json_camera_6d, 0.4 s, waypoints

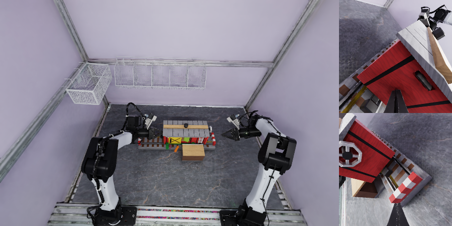R 334 135 871, -86 19 47, 46 -8 88, 0. L -47 120 855, 94 5 33, 33 5 -94, 0. Camera 859, 1 -64 -77
{"right": {"position": [0.334, 0.135, 0.871], "rotation": [-0.207, -0.978, 0.018, 0.465, -0.082, 0.882], "gripper": 0.000}, "left": {"position": [-0.047, 0.120, 0.855], "rotation": [0.062, -0.998, -0.032, 0.326, 0.051, -0.944], "gripper": 0.000}}

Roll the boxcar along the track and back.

{"right": {"position": [0.334, 0.135, 0.871], "rotation": [-0.207, -0.978, 0.013, 0.466, -0.087, 0.881], "gripper": 0.000}, "left": {"position": [-0.012, 0.113, 0.855], "rotation": [0.080, -0.988, -0.131, 0.324, 0.150, -0.934], "gripper": 0.000}}
